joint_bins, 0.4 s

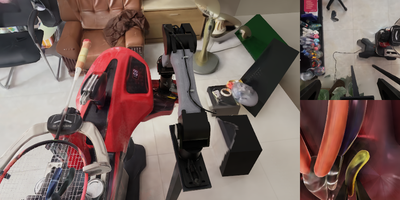R joints -92 159 90 -12 2 106, -18 -672 699, -4 -14 -99, 31 94 -15, 13. L joints 12 77 98 -85 7 12, 272 270 1240, 44 -2 -90, -3 -100 1, 92. Camera 148 -2 1508, -8 -62 -78, -99 12 0

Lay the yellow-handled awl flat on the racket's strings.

128 100 122 106 128 127 0 128 128 128 128 128 128 255
